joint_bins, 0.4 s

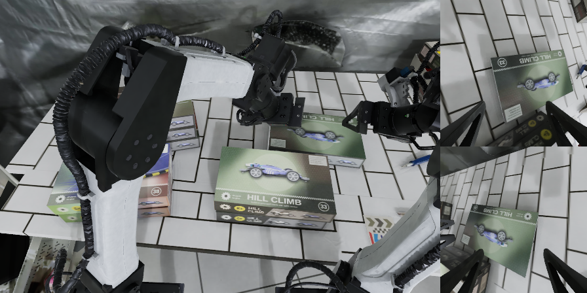R joints -32 98 65 -35 -36 -25, 368 -306 96, 57 34 -75, 11 -93 -34, 94. L joints -35 111 80 -24 9 -21, 389 -113 88, 38 -45 -81, -35 -88 33, 94. Camera -90 7 558, 64 3 -77, 4 -100 -1

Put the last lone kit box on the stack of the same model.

128 132 122 139 128 128 255 128 131 122 137 127 127 255
